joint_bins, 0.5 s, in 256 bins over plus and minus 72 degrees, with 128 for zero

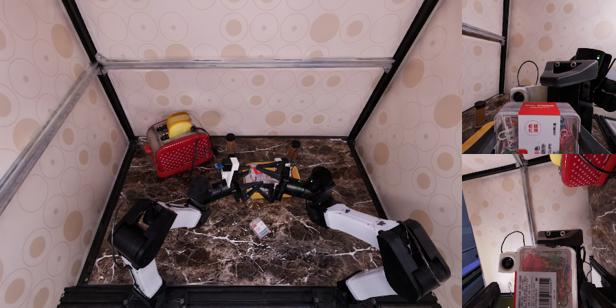R joints 24 84 39 49 -50 103, 305 -28 276, 29 96 5, -15 10 -98, 81. L joints -32 101 41 75 40 -19, 315 -20 267, 28 -93 22, -96 -26 14, 68. Camera -123 64 895, 65 -1 -76, 0 -100 0

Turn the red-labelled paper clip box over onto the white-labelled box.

110 132 125 135 102 112 221 127 120 125 112 126 135 154
